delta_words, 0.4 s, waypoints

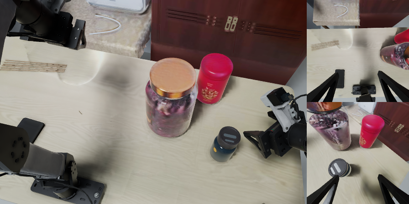R 280 536 310, -42 63 65, 81 -7 59, 92. L -216 389 463, 12 88 46, 97 0 -25, 92. Camera 700, 0 82 58, 100 0 0

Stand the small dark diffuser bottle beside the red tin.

R left 21 down 60 near 50 tipaway 2 ccw 9 tipleft 6 L right 0
